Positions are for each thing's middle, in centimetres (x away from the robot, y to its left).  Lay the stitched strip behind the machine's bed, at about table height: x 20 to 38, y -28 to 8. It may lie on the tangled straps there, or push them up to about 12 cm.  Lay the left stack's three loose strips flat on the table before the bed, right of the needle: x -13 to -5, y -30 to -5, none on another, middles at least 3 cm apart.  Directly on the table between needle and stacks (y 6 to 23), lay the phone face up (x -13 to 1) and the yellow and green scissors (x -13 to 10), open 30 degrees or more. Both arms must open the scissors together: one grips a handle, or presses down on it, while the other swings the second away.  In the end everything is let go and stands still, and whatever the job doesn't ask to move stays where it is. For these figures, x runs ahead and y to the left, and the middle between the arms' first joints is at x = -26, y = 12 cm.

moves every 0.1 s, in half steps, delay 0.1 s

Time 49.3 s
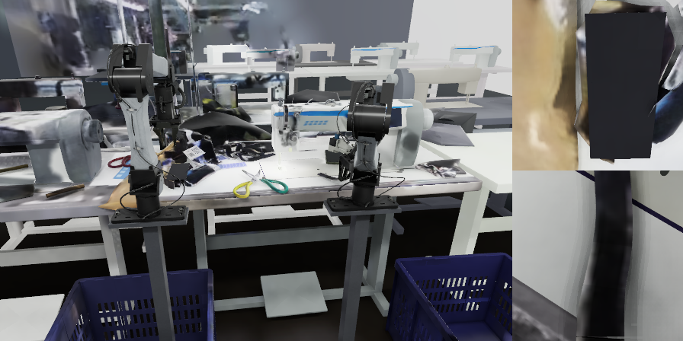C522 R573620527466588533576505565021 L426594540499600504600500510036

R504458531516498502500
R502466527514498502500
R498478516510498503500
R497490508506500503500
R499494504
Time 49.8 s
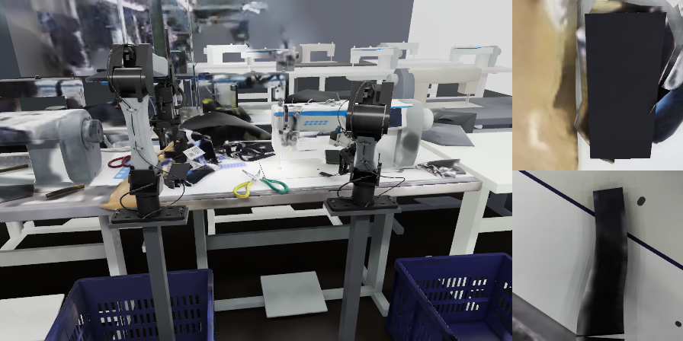C522 R573616530465586538575502566021 L426594540499600504600500510036

R500498502
hold
hold
R499486504
R497470506500500502500
R490432511501500504500
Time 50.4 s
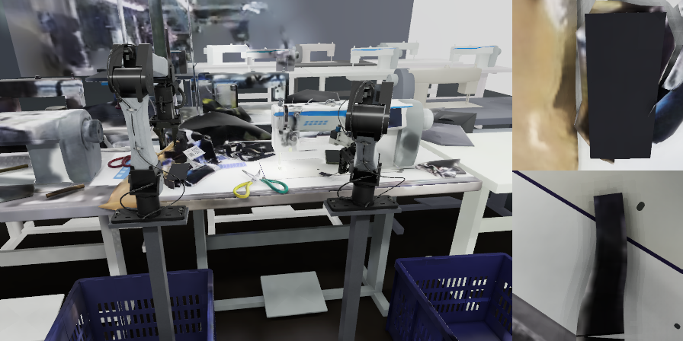C522 R573614531464585538575502566021 L426594540499600504600500510036

R484404516501500506500
R478372523505498509500
R474354525507498509500
R472346524507498509500
R471348522507498509500
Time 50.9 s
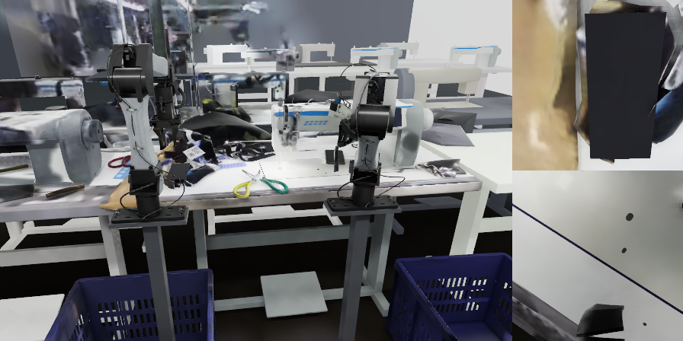C522 R570589534461582541574501567021 L426594540499600504600500510036

R473350520511498508500
R473350520513498506500
R472348526520498505500
R473350533521498505500
R477358547523500507500
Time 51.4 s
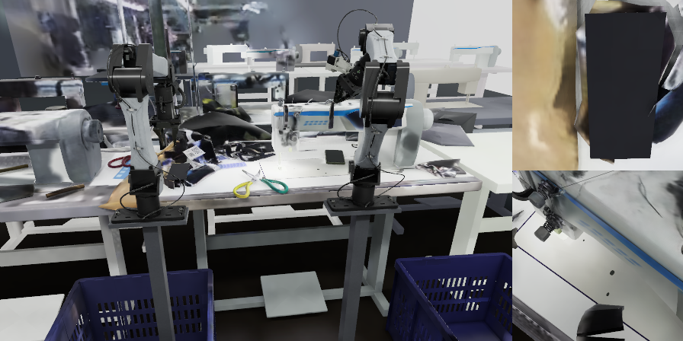C522 R565553539458575551572493569021 L426594540499600504600500510036

R479364562527502510500
R477384588525498510500
R476396608527494506500
R475430634520488501500
R473456648515484496500
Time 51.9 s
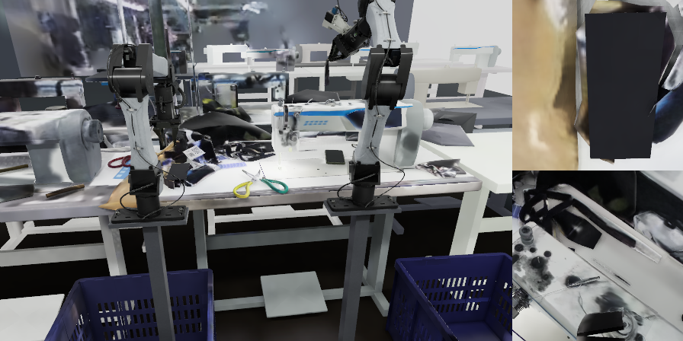C522 R562524556454559566570478568021 L426594540499600504600500510036

R470502655507484491500
R464528652506482485500
R459570633499476478500
R458598625494472471500
R459628603489464466500
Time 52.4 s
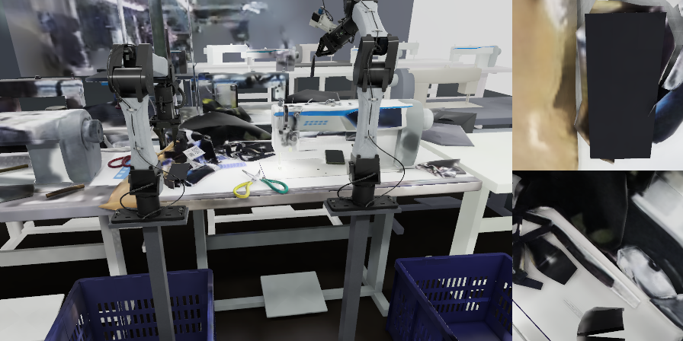C522 R555527587448559562559472576021 L426594540499600504600500510036

R457642589487458462500
R454656568486454460500
R452660556488450460500
R450666539487448462500
R451668529487446462500
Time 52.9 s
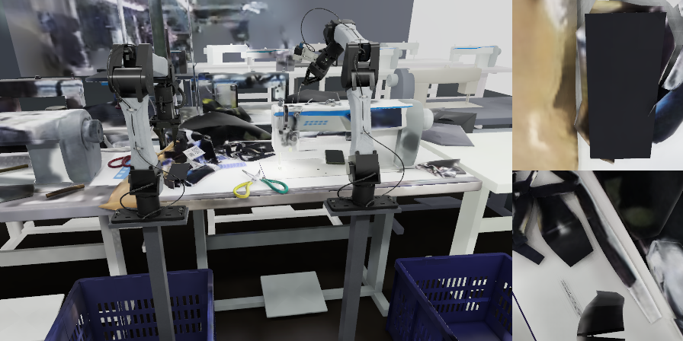C522 R547556603448576539530474592021 L426594540499600504600500510036

R454672510483444461500
R454676497481442463500
R464670487481444463500
R471662480483448463500
R496632487491462464500
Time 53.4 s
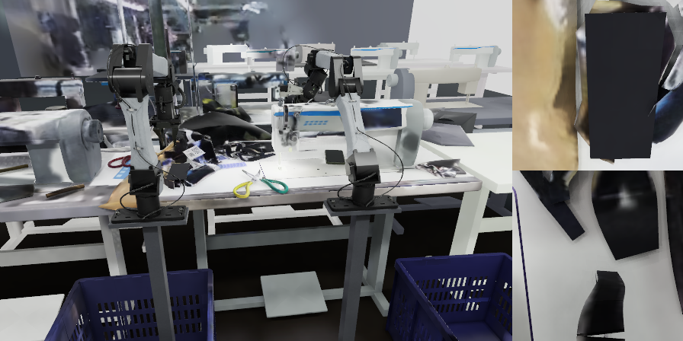C522 R538588604455589509493486599021 L426594540499600504600500510036

R519610495495476467500
R536600501499488467500
R544604502497494467500
R549606497493498465500
R551604497493500467500
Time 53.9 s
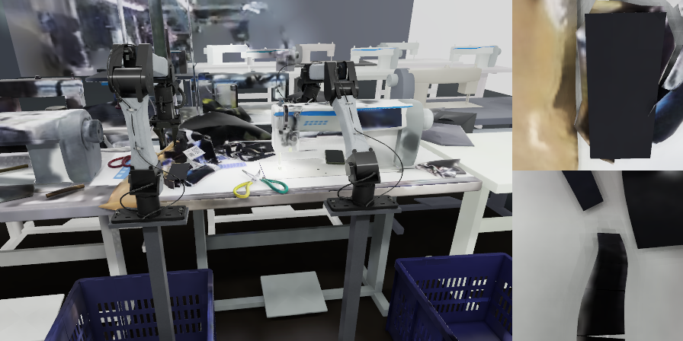C522 R540603606469595506479486597021 L426594540499600504600500510036

R555606498495500467500
R559608496493502467500
R558598492492502469500
R552588491492502471500
R538568487491502477500
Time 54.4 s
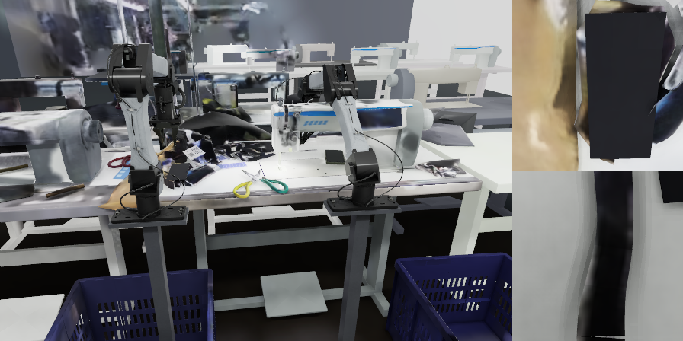C522 R547615609482598509478487597021 L426594540499600504600500510036

R528554486490500482500
R523548483490500486500
R518546484490500488500
R516546484490500488500
R516544484489500490500
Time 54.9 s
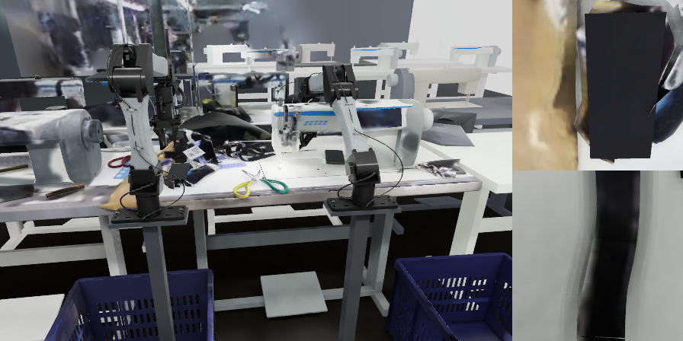C522 R549618609487599510477488597021 L426594540499600504600500510036

R514538484491500493500
R510522489495500495500
R505508497
hold
hold
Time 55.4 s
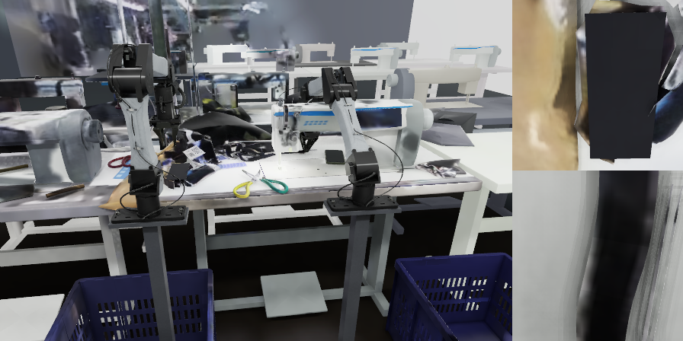C522 R551623607491599505477493597021 L426594540499600504600500510036

hold
hold
R500500500500500500515
R500500500500500500515
R500500500500500500509
hold
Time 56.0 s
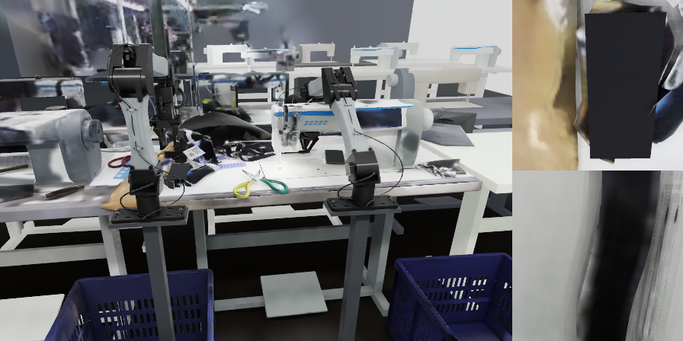C522 R551623607491599505477493597035 L426594540499600504600500510036

hold
hold
R500486502504500501500
R499474504506500501500
R499454508510504503500
R498434512514508504500
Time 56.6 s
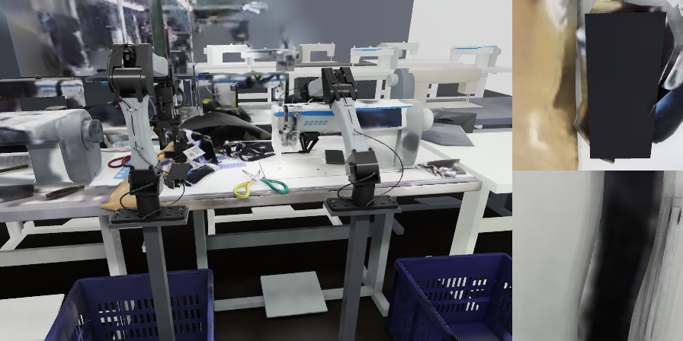C522 R551623607491599505477493597035 L426594540499600504600500510036

R502426514513536506540
R506418515511562510540
R520418517508590511534
R534420519507610511517
R546426515503620510508
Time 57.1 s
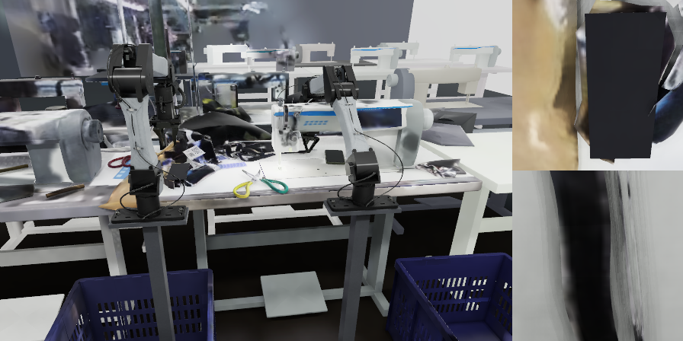C522 R553620607491599507504493600087 L426594540499600504600500510036

R552428516503626510500
R557428514505628509500
R559428509505630507500
R561428501505630507500
R561430495503630505500
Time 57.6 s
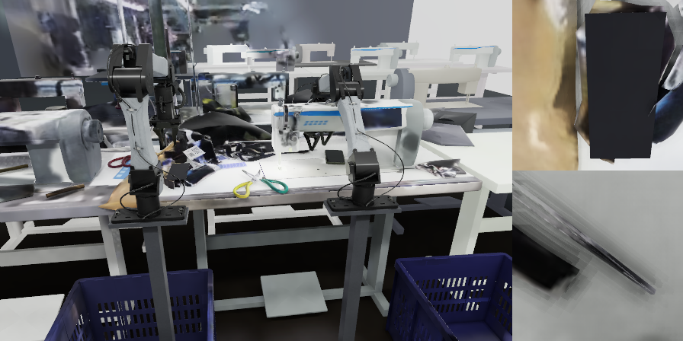C522 R565619606495600505572501570091 L426594540499600504600500510036

R563438487501628504500
R561446481499624504500
R547452482502600502500
R532454486504578503500
R515454492506548501500
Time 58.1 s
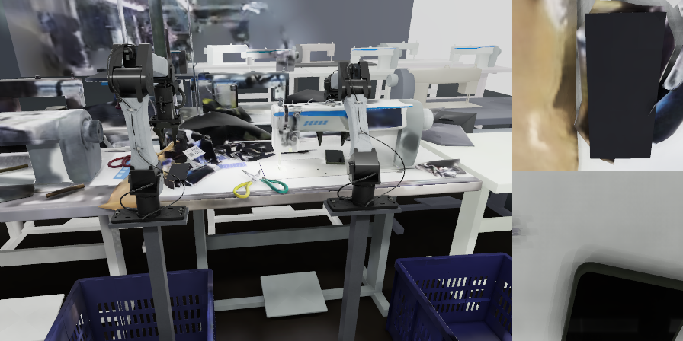C522 R577616603497600502600503505091 L426594540499600504600500510036

R505454497506528499500
R500454498508516499500
R500454502508510499500
R500454502508506499500
R499454504510506499500
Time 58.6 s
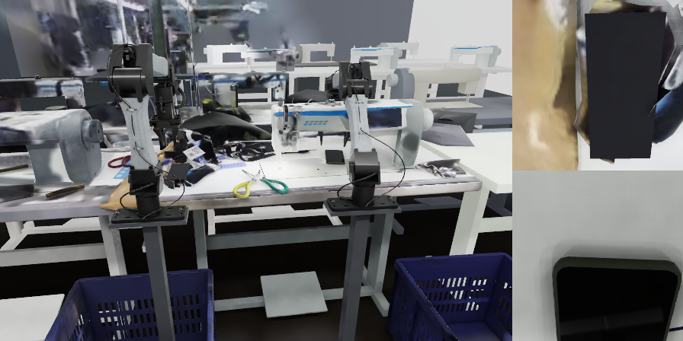C522 R578616602497600500600503490091 L426594540499600504600500510036

R499458508510504499500
R499470506508502499500
R499488504
hold
hold
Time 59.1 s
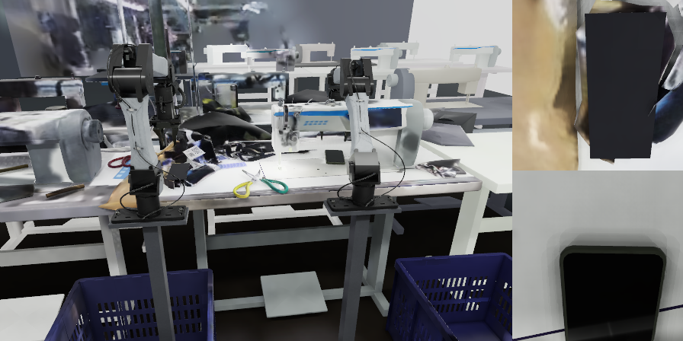C522 R579610602497600505599503488091 L426594540499600504600500510036

hold
R500512500498500500500
R502524498494500499500
R507554495486500498500
R511584492480500499500
R512596490476500499500
R510596487476500501500
R510572489484500500500
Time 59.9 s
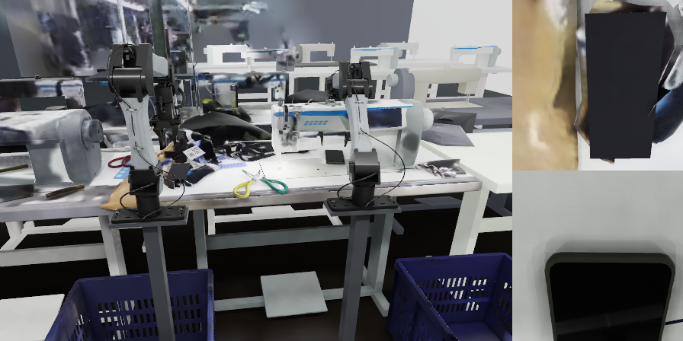C522 R579617601498600498599501488091 L426594540499600504600500510036

R509554495488500500500
R507542495490500501500
R507542495492500501500
R507538497492500501500
R507536497492500501500
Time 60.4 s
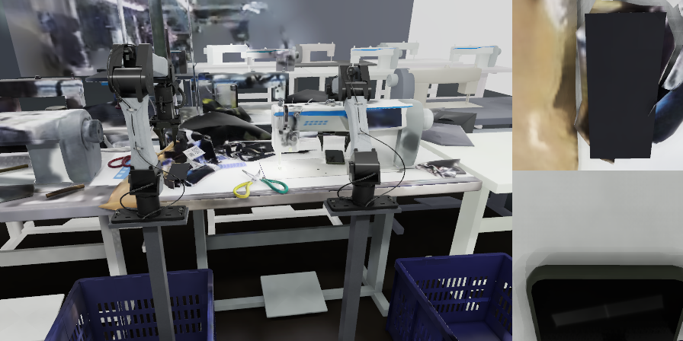C522 R579621600498600495599501488091 L426594540499600504600500510036

R507536497492500501500
R507536497492500501500
R507530497494500501500
R502516498
R500504502500498500470
R500504502500498500470
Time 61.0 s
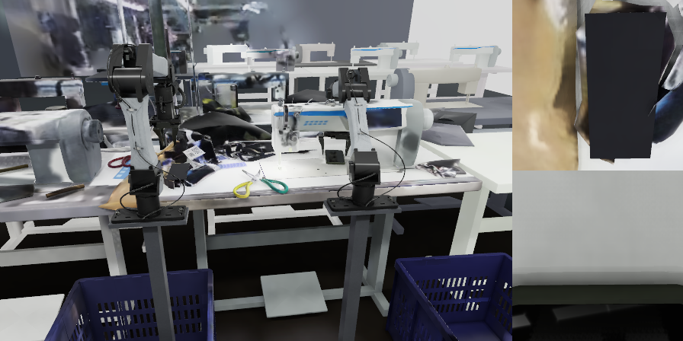C522 R580625600498600491599501487083 L426594540499600504600500510036

R500504502500498500487
R500504502500498500489
R500504500500498500489
R500504500500498500489
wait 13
R500488502504500501490
R499474506508500499490
R499460510510500499490
R500446512514500500490
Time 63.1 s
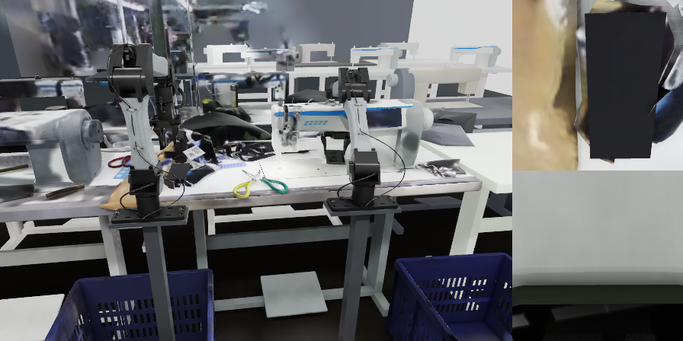C522 R580625600498600491599501488074 L426594540499600504600500510036

R500446512514500500490
R498446512514502500490
R500448512514502500490
R500446512514502500490
R500446512514502500490
R498448512514502500490
R499450510512502500490
R499456504510502499490
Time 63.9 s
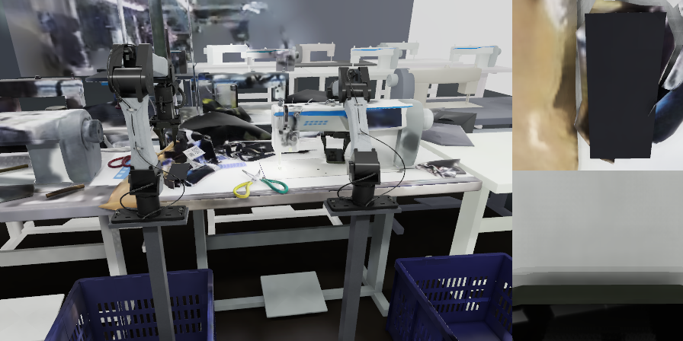C522 R580623601498600495599501489074 L426594540499600504600500510036

R500470500
R499488496
R499504494
R499510492
R499510492
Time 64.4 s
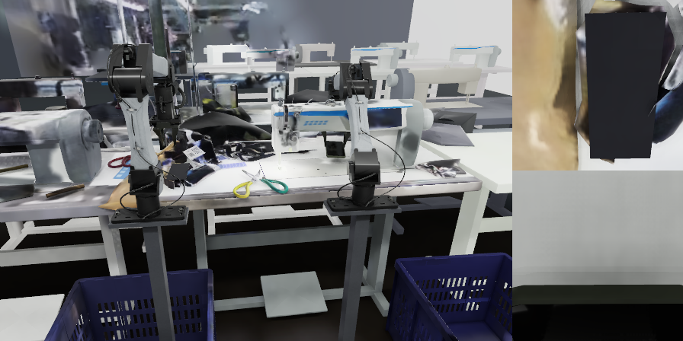C522 R580617603498600500599502489074 L426594540499600504600500510036

R499510492
R499508494
R498506498
R498506498
R498506498
R498506498
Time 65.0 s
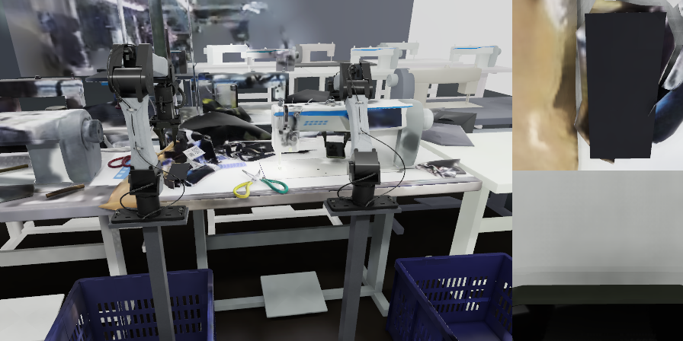C522 R580618602498600499599502488074 L426594540499600504600500510036

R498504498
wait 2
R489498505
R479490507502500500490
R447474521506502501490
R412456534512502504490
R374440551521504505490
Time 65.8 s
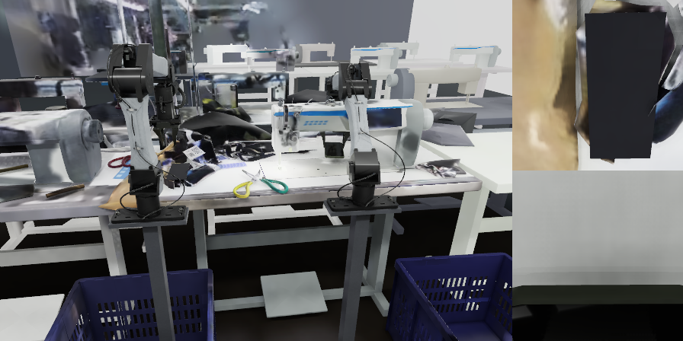C522 R577616602499600498599501487072 L426594540499600504600500510036

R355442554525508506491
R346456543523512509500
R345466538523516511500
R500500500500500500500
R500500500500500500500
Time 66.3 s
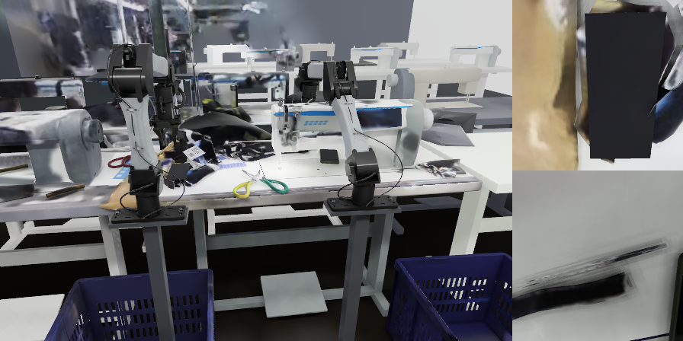C522 R549602609495599515599507487062 L426594540499600504600500510036

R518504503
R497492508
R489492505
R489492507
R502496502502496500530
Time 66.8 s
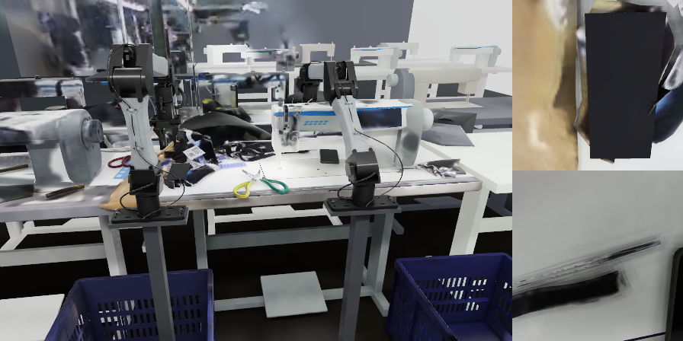C522 R552604608496599514599506486062 L426594540499600504600500510036

R514500500500496500530
R550510489494496499514
R582522479490496499500
R609528473488496498500
R619524473490496501500
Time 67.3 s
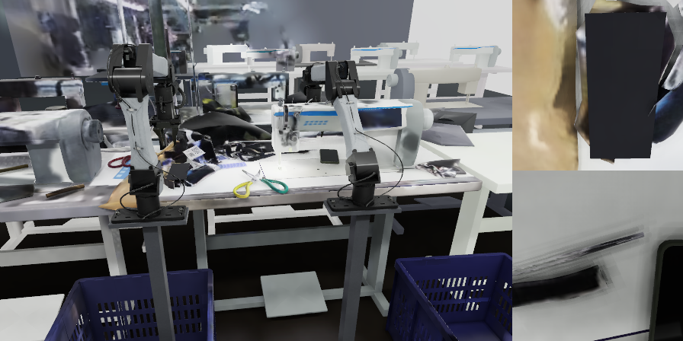C522 R558607606498600509599504486091 L426594540499600504600500510036

R588512476494494501500
R557504482495492503500
R525498492499490504500
R509496495501492504500
R507494495501494504500
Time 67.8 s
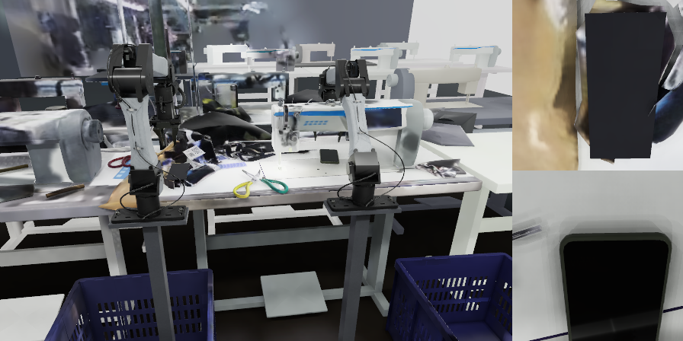C522 R572611602499600503599501487091 L426594540499600504600500510036

R507492497
R506492499
R506492499
R506494499
R504496501
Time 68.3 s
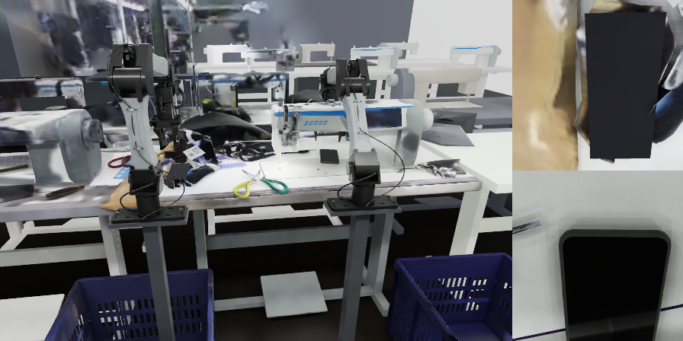C522 R573610602498600503599502489091 L426594540499600504600500510036

hold
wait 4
R502516498496502497500
R503530494492502499500
R506562489484502498500
R508592485476504497500
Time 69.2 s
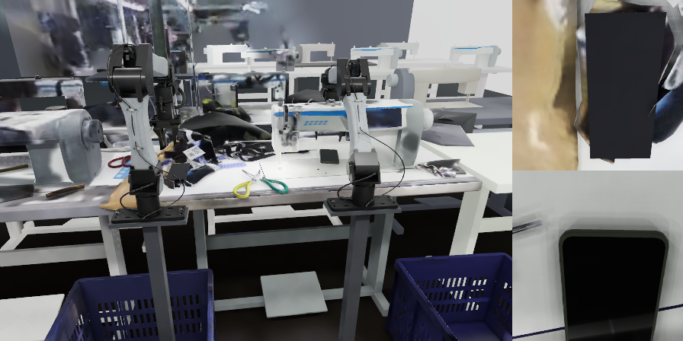C522 R573610602497600504599504489091 L426594540499600504600500510036

R508602483472504496500
R507600481472502496500
R506576485478502497500
R506556487484502498500
R505544491488502498500
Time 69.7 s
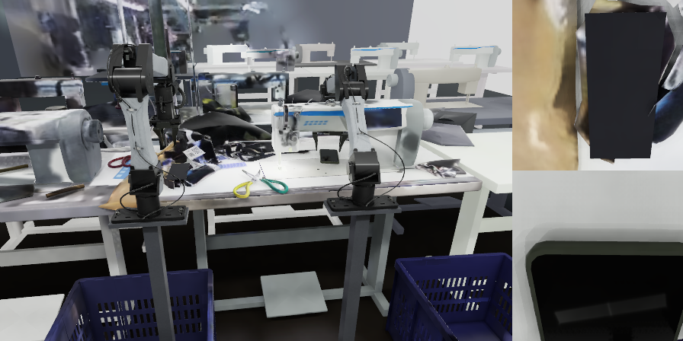C522 R574621600497600494599502488091 L426594540499600504600500510036

R503540490488502498500
R503538490488502496500
R503538490488502496500
R503538490488502496500
R503538492490502499500
R501530494492502499500
R501512496
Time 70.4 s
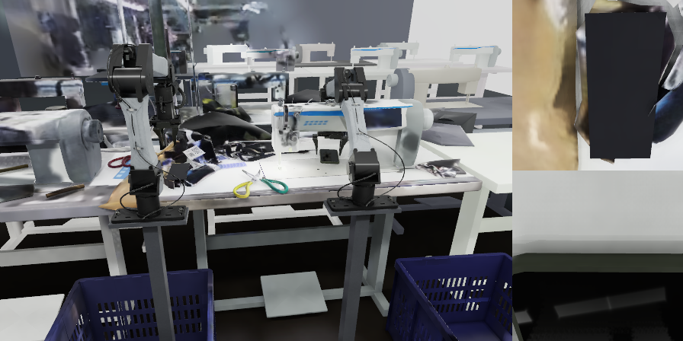C522 R574625599497599490599501488091 L426594540499600504600500510036

R500508498498502500469
R500508500498502500469
R500508498498502500486
R500508500498500500488
R500508500498500500488
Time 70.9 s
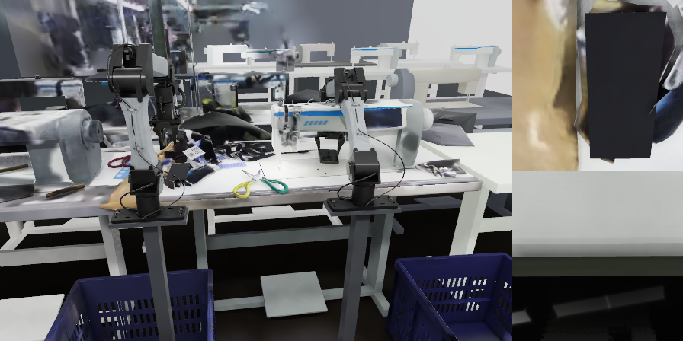C522 R574625599498599490599501488074 L426594540499600504600500510036

R500508500498500500488
R500508498
R500508498
R500508498
R500508498
R500508498
R500508498
R500508498
R500508498
R500508498
R500508498
R500508498
R500508498
R500508498
R500496500502500500490
R500486502504500501490
R488466510510502501490
R479446517516504502490
R443424532523512505490
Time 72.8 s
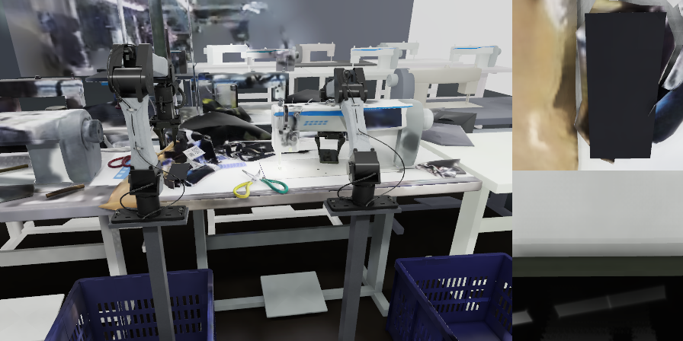C522 R574625599498599490599501487074 L426594539499600504600500510036

R411402546529518508490
R367384556537522511490
R339378554538524516490
R329392534532526519490
R331400524529528520490
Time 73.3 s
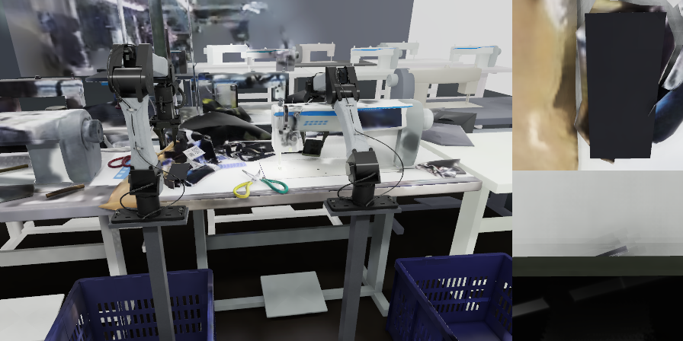C522 R555616606495600503597506477074 L426594539499600504600500510036

R333418510525528522490
R333430498523526522490
R332436486519522523490
R332434476517518525490
R338434459513514524490
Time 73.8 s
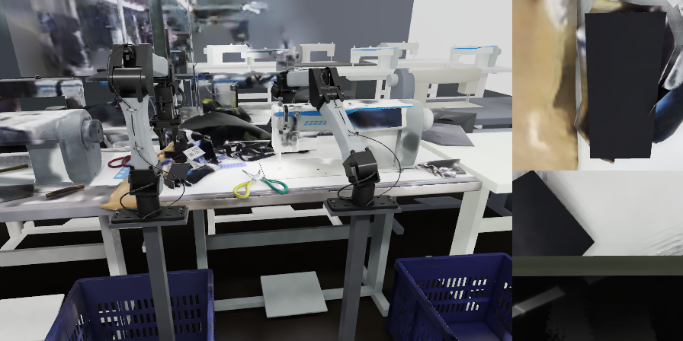C522 R523610605488598514593516466074 L426594539499600504600500510036

R344436445511512522490
R358444421506508515490
R369452402501506510490
R394460382493502505490
R416468369486498500490
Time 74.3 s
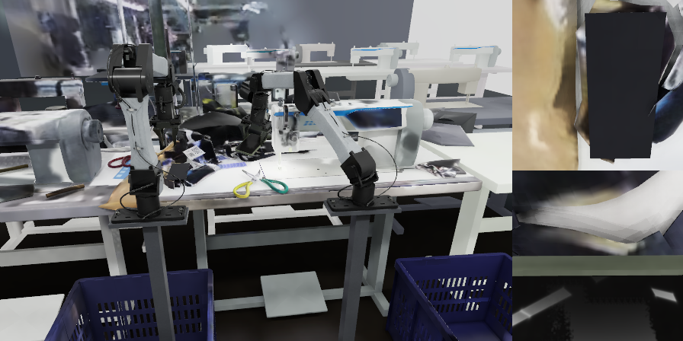C522 R495609589484598512591520464074 L426594539499600504600500510036

R437476360484494496490
R449486351483490492490
R449496349487482490490
R442496354493476495490
R439506374496472499490
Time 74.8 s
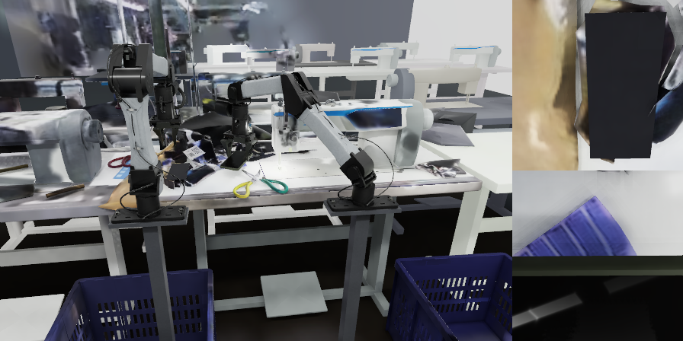C522 R483616560495600497595504470074 L426594539499600504600500510036

R440514396497470504490
R455514435499478506490
R478522458498484502490
R495516475496490499490
R498506486498492500490
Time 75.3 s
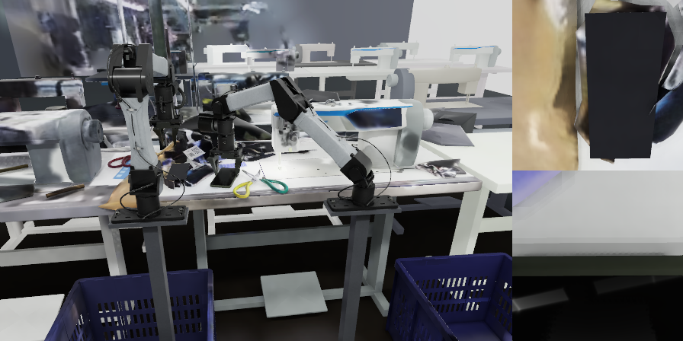C522 R474624544498600492599500483074 L426594539499600504600500510036

R499504492500494498490
R501506492500494498490
R501506494500494498490
R501506492500494498490
R501506492500494498490
R501506492500494498490
R501506492500494498490
R501506492500494498490
R501506494500494498490
R501506494500494498490
R501506494500494498490
R501506494
R501506494
R501506494
R501506494
R501504494500496498514
R501504494500496498507
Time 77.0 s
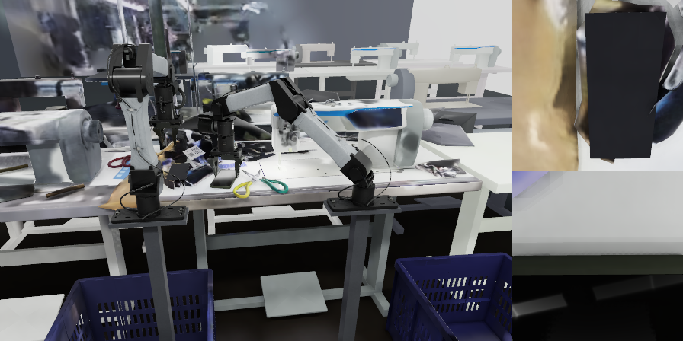C522 R474625543498600490599500484075 L426594539499600504600500510036

R501504494
R501504494
R503504494
R503504494
R503504494
R503504494500500498505
R503504494500500498505
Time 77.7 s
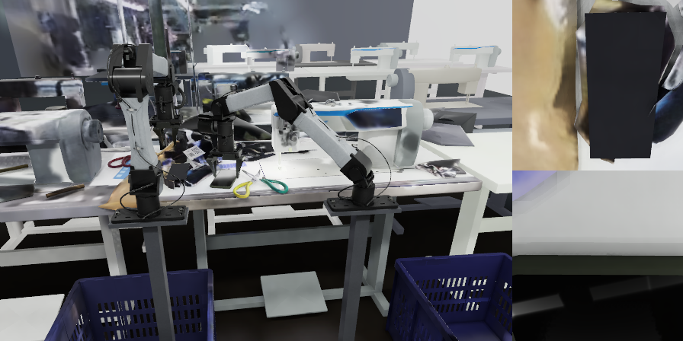C522 R474625543498600491599500486082 L426594539499600504600500510036

R503504494
R503504494
R501504494
R503504494
R499492496502500500500
R496478497503500505500
R496450497507498509500
R498422498510498514500
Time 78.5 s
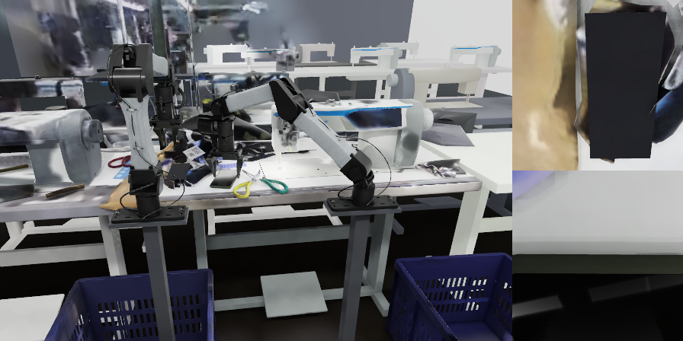C522 R474625543499600491599500486085 L426594539499600504600500510036

R518378490516490514500
R532334486524484516500
R552296489531480521500
R570276492535476523500
R592288491533478521500 L511510506506500499500
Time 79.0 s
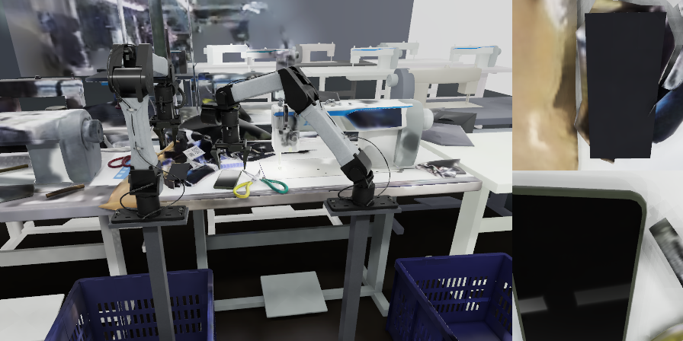C522 R481611537500600497600500496085 L426594539499600504600500510036

R607310489532480519500 L521520509512498498500
R620332491528482516500 L544542516523496495500
R630344494528484516500 L564552521531496494500
R639354506530484518500 L559544514527494494500
R649362519531486521500 L542534504519492495500
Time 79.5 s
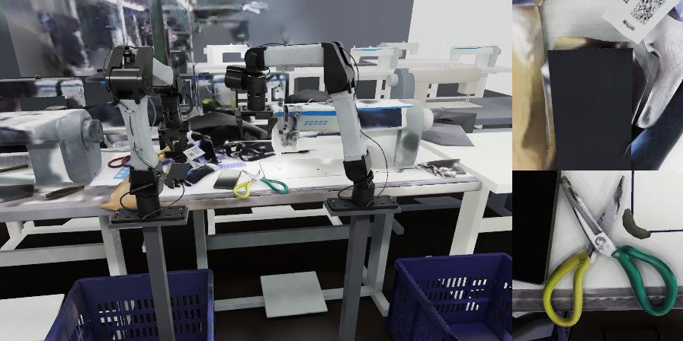C522 R503583532495599509599504512085 L434602544501598519600497508036

R659376535530492518500 L518516501510492497500
R664390540528496516500 L506504499506494499500
R665404548531496512500 L498498500504496501500
R663414550533494511500 L498496500
R662422554534494505500 L498510498498498502500
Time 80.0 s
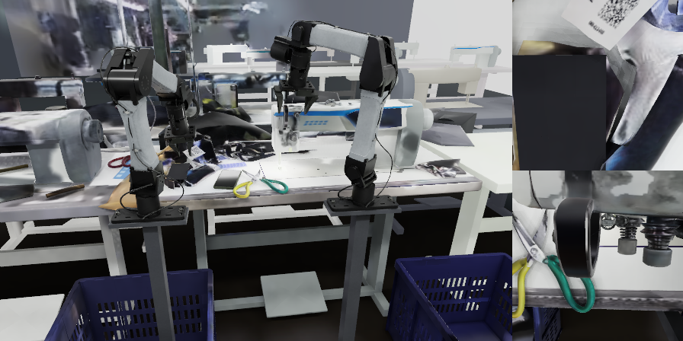C522 R533565540489597522599508514085 L437606545503597523599494511036

R660428551534494501500 L499524496493498503500
R655436548533494497500 L497552490481498505500
R649436548533494497500 L496578483471500508500
R633436543535492497500 L497574481471500508500
R618432537537490497500 L496556485479500507500
